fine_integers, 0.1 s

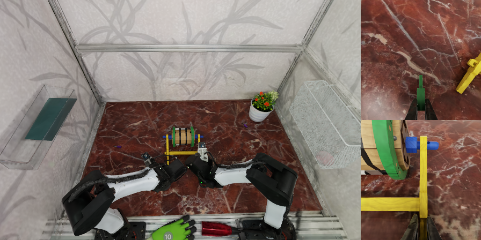R 322 -47 28, 81 0 -59, 1 -100 1, 11. L 238 178 58, 58 30 -76, 57 -81 11, 9. Camera -124 66 885, 63 -1 -78, -1 -100 1
32188,-4654,2836,27921,185,14187,1051,23778,17819,5848,-27019,-9134,-10388,933

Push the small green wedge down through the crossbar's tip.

32191,-4651,2837,27915,202,14183,276,23872,17990,5991,-27053,-9231,-10349,234
